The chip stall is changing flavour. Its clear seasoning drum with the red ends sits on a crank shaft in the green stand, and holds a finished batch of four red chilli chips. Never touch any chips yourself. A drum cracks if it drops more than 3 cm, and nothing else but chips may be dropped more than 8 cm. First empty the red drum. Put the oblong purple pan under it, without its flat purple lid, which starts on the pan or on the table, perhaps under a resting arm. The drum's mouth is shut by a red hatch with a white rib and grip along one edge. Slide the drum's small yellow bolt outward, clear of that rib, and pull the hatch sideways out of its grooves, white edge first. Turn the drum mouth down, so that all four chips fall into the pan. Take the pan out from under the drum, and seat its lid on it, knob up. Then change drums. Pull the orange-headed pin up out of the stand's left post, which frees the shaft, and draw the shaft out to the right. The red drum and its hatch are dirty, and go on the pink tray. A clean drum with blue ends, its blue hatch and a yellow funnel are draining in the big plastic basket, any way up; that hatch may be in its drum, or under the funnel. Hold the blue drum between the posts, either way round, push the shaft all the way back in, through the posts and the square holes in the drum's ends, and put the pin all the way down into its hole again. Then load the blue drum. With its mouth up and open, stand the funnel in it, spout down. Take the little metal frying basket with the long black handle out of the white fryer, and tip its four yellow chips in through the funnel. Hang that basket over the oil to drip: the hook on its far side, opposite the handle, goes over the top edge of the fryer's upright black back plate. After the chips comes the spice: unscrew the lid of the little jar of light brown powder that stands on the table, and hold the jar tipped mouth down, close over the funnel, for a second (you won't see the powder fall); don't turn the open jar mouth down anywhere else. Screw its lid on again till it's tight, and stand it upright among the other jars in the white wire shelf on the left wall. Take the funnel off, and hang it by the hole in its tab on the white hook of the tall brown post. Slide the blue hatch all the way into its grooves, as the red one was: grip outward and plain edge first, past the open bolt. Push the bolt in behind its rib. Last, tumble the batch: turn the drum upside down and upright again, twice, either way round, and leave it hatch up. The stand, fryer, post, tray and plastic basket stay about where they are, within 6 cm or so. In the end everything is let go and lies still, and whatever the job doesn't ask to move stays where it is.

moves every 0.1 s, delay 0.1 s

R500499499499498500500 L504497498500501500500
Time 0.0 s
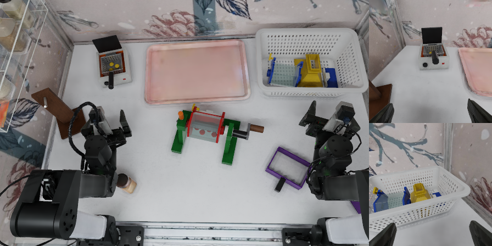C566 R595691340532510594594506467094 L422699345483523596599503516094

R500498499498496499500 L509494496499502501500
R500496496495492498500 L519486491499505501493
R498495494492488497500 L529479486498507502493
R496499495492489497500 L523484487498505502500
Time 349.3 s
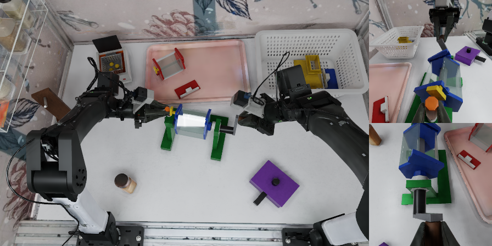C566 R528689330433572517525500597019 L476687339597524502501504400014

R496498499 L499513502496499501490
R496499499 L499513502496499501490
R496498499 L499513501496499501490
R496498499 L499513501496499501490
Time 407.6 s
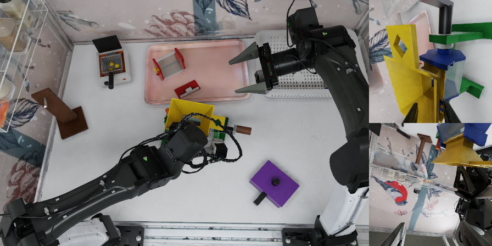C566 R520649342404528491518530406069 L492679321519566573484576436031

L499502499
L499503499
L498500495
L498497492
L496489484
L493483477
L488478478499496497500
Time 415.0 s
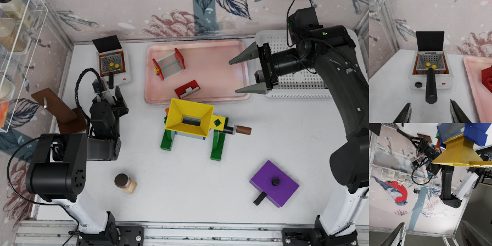C566 R520649342404528491518530406069 L421701369482525595598500518048

hold
L500502502
L499503504
L498505509
L496507513
L495508515
L495507513
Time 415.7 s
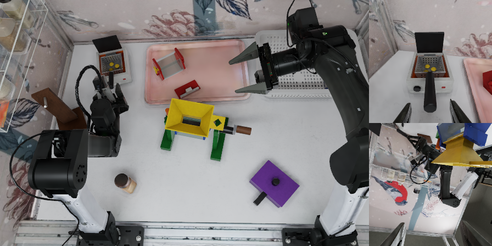C566 R520649342404528491518530406069 L421702373482525595598500518048

L496507510
L497506507
L498506507499499501500
L498506507
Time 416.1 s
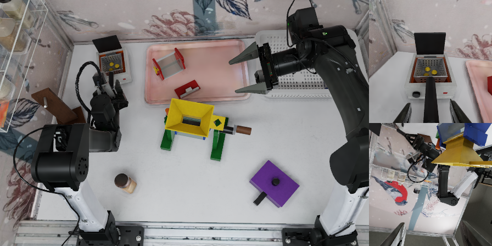C566 R520649342404528491518530406069 L420703377482525595598500518048

L497506507
L497505505
L497504504
L497504502
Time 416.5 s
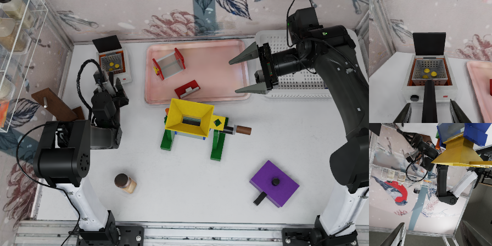C566 R520649342404528491518530406069 L420704379482524595598500518048

L497504500
L497504499
L497505499
L497505499
L498504499
L498504499
L498504499
L498504499
L498504499
L498503499
L498503499
L498503499
L498503499
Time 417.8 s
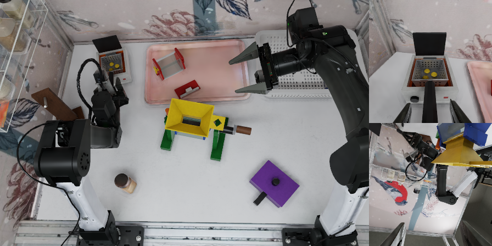C566 R520649342404528491518530406069 L420704380482525595598500519048

L498503499
L498503499
L498503499
L499502499
L499502499
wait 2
L499501499499500500460
L500501499499500500460
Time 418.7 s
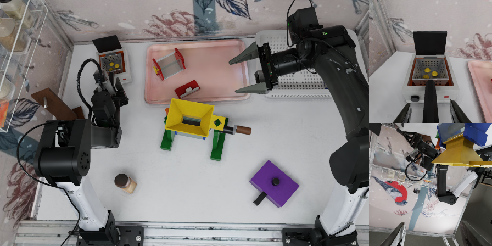C566 R520649342404528491518530406069 L420704380482525595598500519038

L500501500499500500472
L500500500499500500485
L500500500499500500485
L500500500499500500484
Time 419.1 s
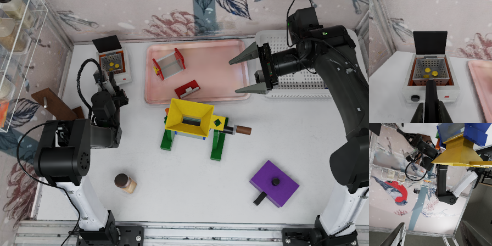C566 R520649342404528491518530406070 L420704380482525595598500519017

L500496499
L500492499
L500481499
L500470499
L502457495500501500490
L503446494502502499490
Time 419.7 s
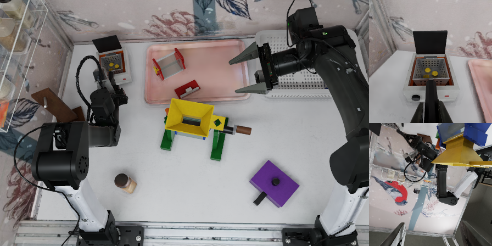C566 R520649342404528491518530406070 L420703379482529594598501519017

L509436486504507498490
L514429478506512497490
L523429465506519495490
L532435453504525494490
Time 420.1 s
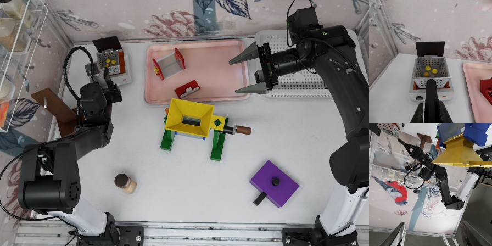C566 R520649342404528491518530406070 L420689374487532594599500514017

L535444448501528493490
L537449446500529493490
L539451445499531493490
L542453443499532493490
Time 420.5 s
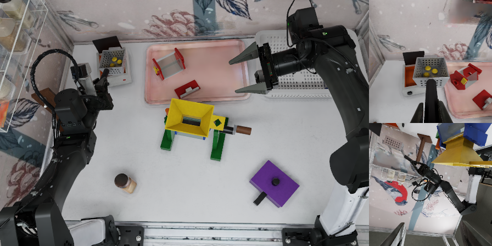C566 R520649342404528491518530406070 L427671359510532594599492492017

L543452442499532492490
L543445442500532492490
L543440441502533492490
L534453457503525494490
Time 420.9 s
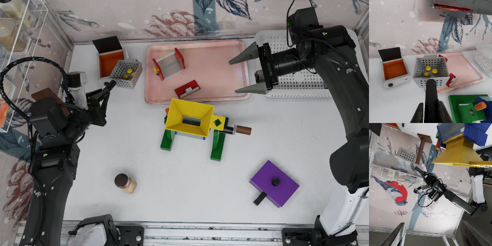C566 R520649342404528491518530406070 L435660343536535586593483468017

L535456454503526494490
L534465456502525495490
L534462454502524495490
L536459454505524495490
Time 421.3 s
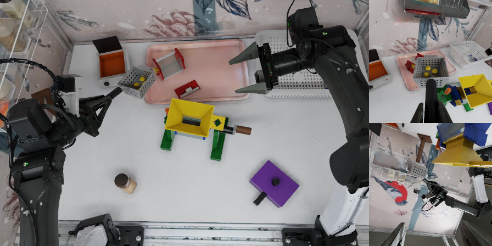C566 R520649342404528491518530406070 L442650331555535576584475451017

L540467454505524496490
L543476455505523496490
L541483459504521497490
L544489462504519497490
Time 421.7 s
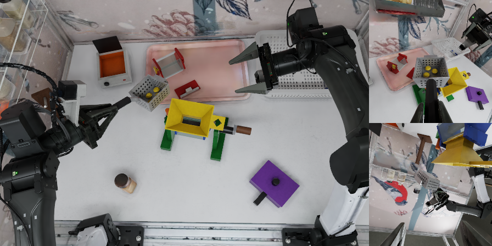C566 R520649342404528491518530406070 L450644320568533565573472438017

L544494466505517498490
L541498470505515498490
L530501479504510499490
L522500488502506498490
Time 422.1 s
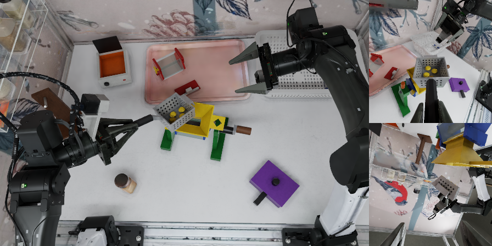C566 R520649342404528491518530406070 L463645310579533552560471426017

L518499493502505498490
L517498493502504497490
L515496493502504497490
L513494494503503497490
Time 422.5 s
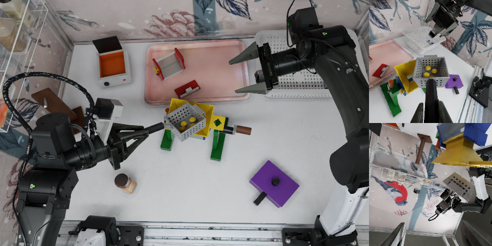C566 R520649342404528491518530406070 L469648307582535546557467424017

L510492495504503497490
L508493498499502495490
L507494500493501493490
L506495502491501492490
